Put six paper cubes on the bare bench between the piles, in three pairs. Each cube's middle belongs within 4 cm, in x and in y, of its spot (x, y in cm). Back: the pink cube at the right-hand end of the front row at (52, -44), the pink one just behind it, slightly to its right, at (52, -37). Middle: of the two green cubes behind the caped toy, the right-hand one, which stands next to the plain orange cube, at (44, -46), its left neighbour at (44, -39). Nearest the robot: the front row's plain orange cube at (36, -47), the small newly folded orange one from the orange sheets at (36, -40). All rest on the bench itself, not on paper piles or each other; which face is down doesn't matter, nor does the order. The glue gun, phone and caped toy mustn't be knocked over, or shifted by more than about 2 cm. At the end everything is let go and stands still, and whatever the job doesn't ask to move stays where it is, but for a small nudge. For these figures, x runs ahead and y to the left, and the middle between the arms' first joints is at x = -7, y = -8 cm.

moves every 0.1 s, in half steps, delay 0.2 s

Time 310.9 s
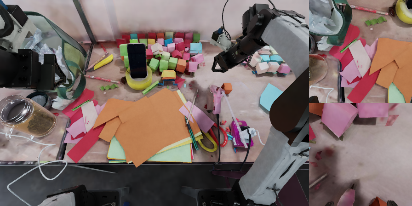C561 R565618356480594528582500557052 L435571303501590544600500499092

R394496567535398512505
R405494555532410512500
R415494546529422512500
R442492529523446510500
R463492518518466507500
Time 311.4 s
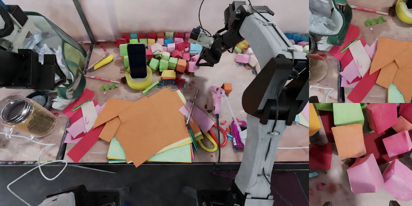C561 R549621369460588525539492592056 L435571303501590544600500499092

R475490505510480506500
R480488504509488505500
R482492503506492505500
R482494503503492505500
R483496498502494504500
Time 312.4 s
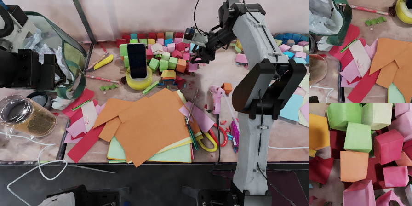C561 R542619371451584524522485597057 L435571303501590544600500499092

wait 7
R490518499496500499500
R477536499491502498500
R469548499489502498500
R466556497486502498500
R473554500487504497500
R480544504490504496500
R485534508494504498500
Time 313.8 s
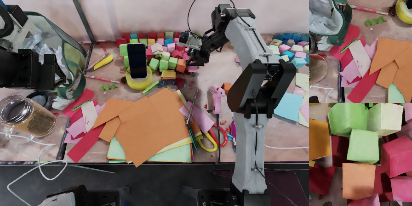C561 R538624372451585521521488597057 L435571303501590544600500499092

R485524511
R484520510498504496500
R482522511
R486518509
R493508508
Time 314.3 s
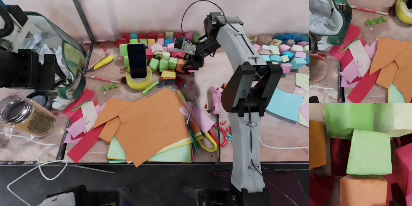C561 R535633372452586516521493598057 L435571303501590544600500499092

R499498507
R500496506
R500496506
R502496504
R499496504
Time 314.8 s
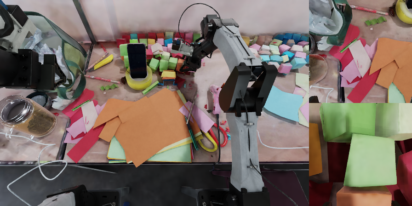C561 R533635372452586516521493597057 L435571303501590544600500499092

R499496504
R497496503
hold
R500504497
R501504496
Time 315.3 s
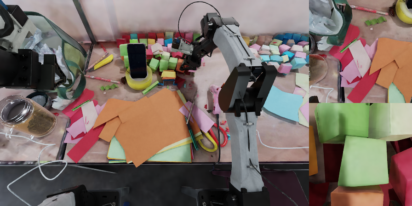C561 R533634374453587518522492597057 L435571303501590544600500499092

R500504497
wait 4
R501502498499500502495
R500502497499500502495
R501502498499500502494
R500502497499500502494
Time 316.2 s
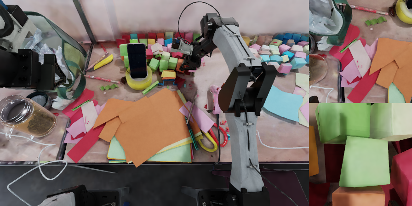C561 R533634373453587518522492597053 L435571303501590544600500499092

R501502498499500502494
R500502497499500502494
R501502498499500502494
R501502498499500502494
R500500500499500502494
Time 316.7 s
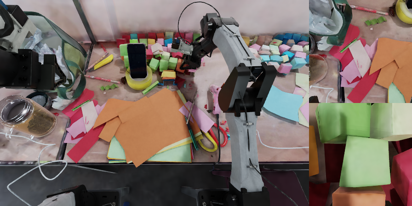C561 R533634373453587518522492597044 L435571303501590544600500499092

R500500500500500500494
R500500503500500500494
R502500501500500500494
R500500503500500500495
R500500503500500500495
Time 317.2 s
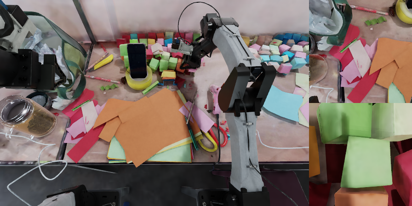C561 R533634373453587517522493597036 L435571303501590544600500499092

R500470503507500501507
R500440503511500502500
R500406500519500503500
R499368502526500504500
R503344503533502505500
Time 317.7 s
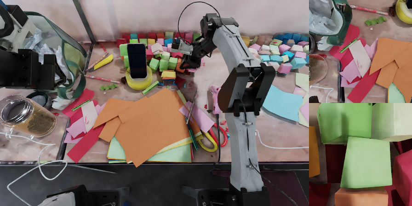C561 R533634373453587517522494597036 L435571303501590544600500499092

R507338504536504507500
R548378481522528506500
R591422460509554505500
R633458441496578505500
R656470434492592503500
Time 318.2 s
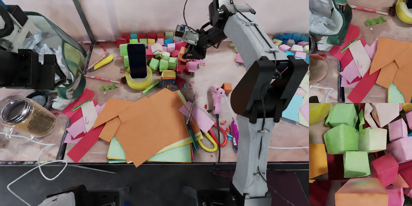C561 R533617373451582530524480595036 L435571303501590544600500499092

R658476434492598503500
R656478434492600503500
R656480434492600503500
R657482432493600502500
R660482432493600502500
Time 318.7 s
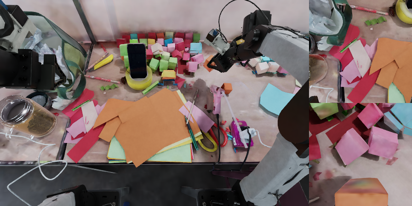C561 R563618359471583548574488566036 L435571303501590544600500499092

R660482432494602500500
R650494437496598499500
R639506441497592497500
R596530457498564496500
R560548470502540494500
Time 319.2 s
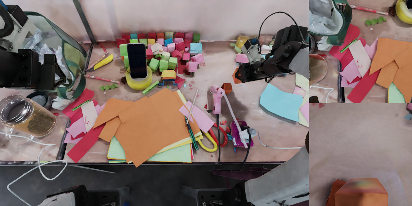C561 R590621348496587549598494517036 L435571303501590544600500499092

R529546482502520494500
R516544482498512496500
R515536486498510496500
R516530488500508494500
R515516489500508494500
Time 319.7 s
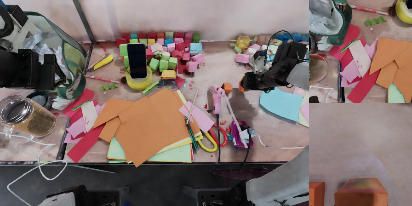C561 R600632343508587549600495493036 L435571303501590544600500499092

R515506489500506494500
R515504486497506495500
R515504486497506495500
R515504486497506495500
R513504488497506495500
R513504488497506495500
R513504488497506495500
R513504488497506495500
R513504488497506495500
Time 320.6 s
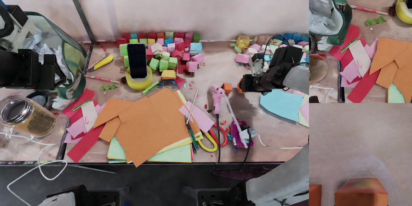C561 R600634344508586550600495492036 L435571303501590544600500499092

R512504489495504496500
R509504489
R508504491
R507502492
R504502493
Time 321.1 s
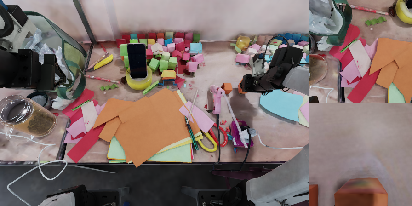C561 R601634343511586549599493491036 L435571303501590544600500499092

R503502497
hold
hold
hold
R498502499500500500524
R498502499500500500524
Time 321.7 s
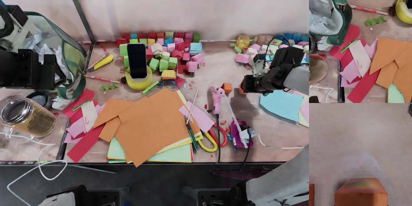C561 R602634343512586549599493490036 L435571303501590544600500499092

R495494509504498501513
R485484524510494504500
R482484524510492504500
R485486524510494504500
R488458514507494504500
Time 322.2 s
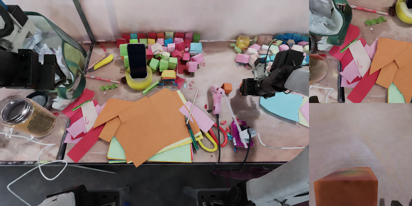C561 R604636339515588544599490487060 L435571303501590544600500499092

R490430505506496502500
R471396515504500501500
R457364531511502499500
R413378560513508498500
R383410570510516501500
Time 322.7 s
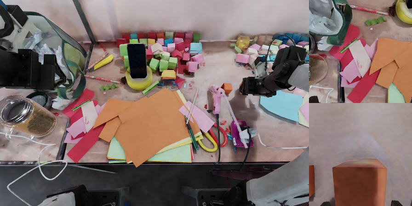C561 R601631338510591541599494489060 L435571303501590544600500499092

R363452572503522503500
R364476570499526504500
R371498568496530505500
R373502567496532505500
R380496565499532504500
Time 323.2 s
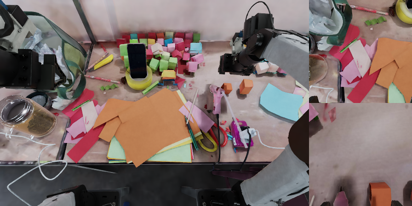C561 R572619352508591541599497488060 L435571303501590544600500499092

R387492563499532504500
R418490551503528503500
R443492541504524501500
R477490523503520500500
R497490516504514498500
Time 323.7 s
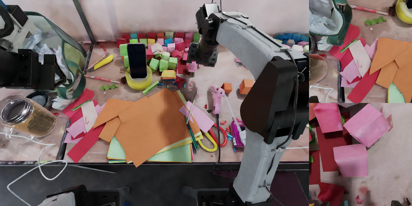C561 R547620362508593535598499478060 L435571303501590544600500499092

R503492508505510497500
R503492505504506495500
R503492505504506495500
R502494507503504497500
R500494506
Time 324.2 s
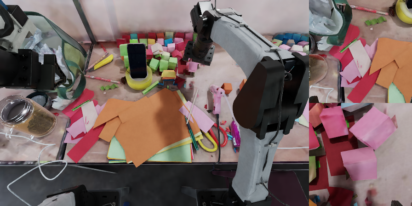C561 R544620365510593535596500472060 L435571303501590544600500499092

R499496504
hold
hold
hold
hold
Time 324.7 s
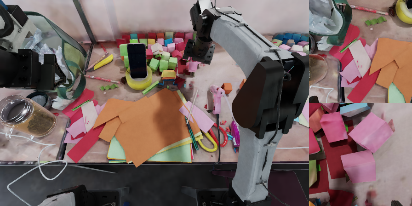C561 R545619365512593536595499470060 L435571303501590544600500499092

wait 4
R505526510500488500500
R511550520500476500500
R514570520497474500500
R518584507490476499500
R519580506490484499500
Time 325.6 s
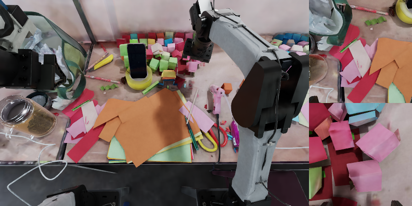C561 R544620369510591541597501475060 L435571303501590544600500499092

R514568505492490501500
R512560505493494502500
R512556505493496502500
R513542501496496502500
R513526501
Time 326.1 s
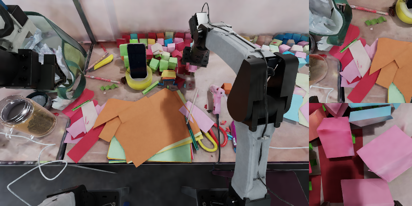C561 R545632372508592539598499483060 L435571303501590544600500499092

R511512496
R512512492
R512512492
R512514492
R511508494
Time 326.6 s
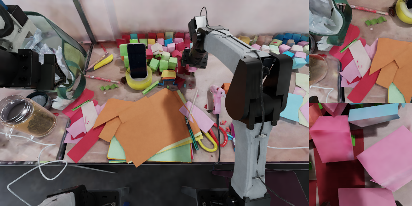C561 R545635373507592539599499484060 L435571303501590544600500499092

R505500497
R500496500
R497496500
R499494502
R500494500
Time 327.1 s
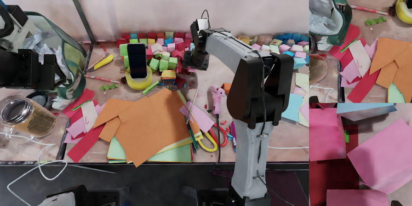C561 R546637372506593537599499484060 L435571303501590544600500499092

R500494500
R500494500
R499492502
R499492502
R500492503
R499492502500500500495
R499492502500500500495
R500492503502502501494
R500492503503500500494
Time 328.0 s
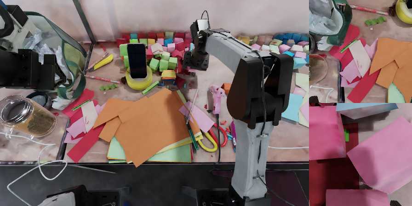C561 R546638372506593536599499484057 L435571303501590544600500499092

R500492503503500500494
R500492503503500500494
R500492503502500501494
R500492503502500501494
R500492503503500500494
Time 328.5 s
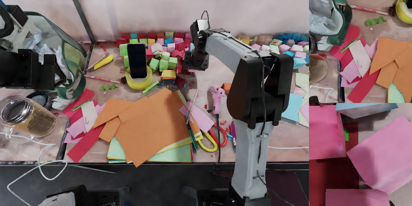C561 R546638372506593536599499484046 L435571303501590544600500499092

R500492503503500500494
R500494503500500500494
R499498502500500500494
R499500502500500500494
R499502502500500500494
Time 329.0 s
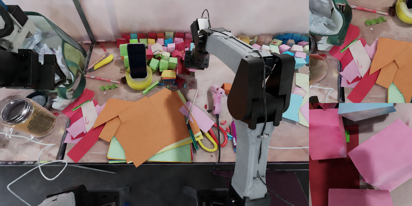C561 R546637372506593537599500484036 L435571303501590544600500499092

R499502502500500500495
R499502502500500500495
R499472502500500500507
R499444502
R499414504
R499398507
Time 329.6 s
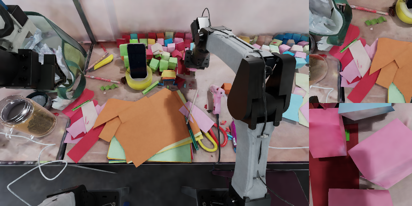C561 R546634372506593536599499484035 L435571303501590544600500499092

R503402508
R509416511
R551468515501500498500
R592518525501498498500
R635564525495496496500
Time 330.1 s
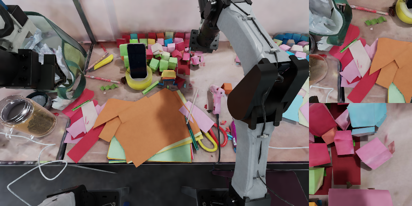C561 R547610373506591541599501484035 L435571303501590544600500499092

R653580522494494495500
R651582518493488496500
R643584519493486496500
R626602520491484498500
R614606525493484499500
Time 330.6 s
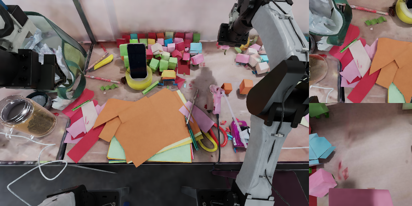C561 R577609379509587548598500482035 L435571303501590544600500499092

R568616519490484502500
R529624512485486505500
R499614504483490507500
R486602501483492507500
R487584499485494505500
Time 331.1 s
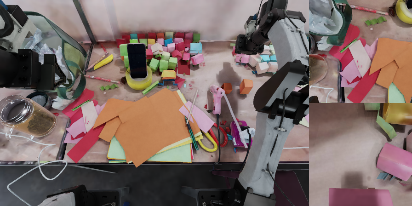C561 R599624383509588546599498485035 L435571303501590544600500499092

R487576499485496505500
R489568498488496505500
R487562497489496504500
R488554495490496505500
R488554495490496505500
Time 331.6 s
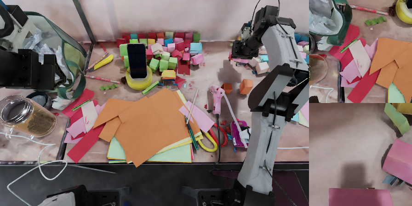C561 R598630383507590543599498487035 L435571303501590544600500499092

R488554495490496505500
R488554495490498505500
R490548496492498503500
R491534498493498502500
R493516499
R494502500
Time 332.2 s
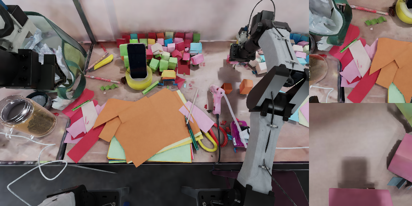C561 R598636382505592540599500488035 L435571303501590544600500499092

R494494500
R494494500
R497494500
R500496500
hold
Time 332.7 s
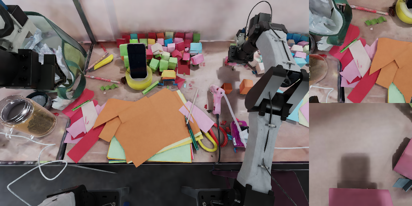C561 R597637382505592538599500489035 L435571303501590544600500499092

hold
hold
R501500498500500500524
R501502498500500500524
R501500498500500500512
hold
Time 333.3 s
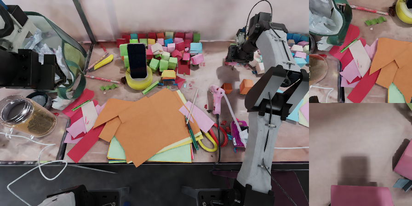C561 R597637383505592539599500489052 L435571303501590544600500499092

R503492500
R503492500
R503466497504500498500
R502438494507500498500
R491400492513496498500
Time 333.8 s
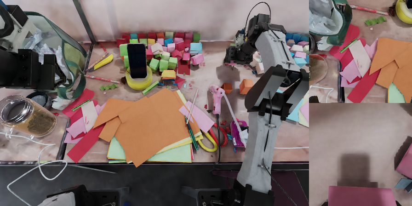C561 R597638382504592538599500489058 L435571303501590544600500499092

R478368492517490496500
R441376491515468498500
R404404491510448498500
R366450487502436501505
R346480485496432502505
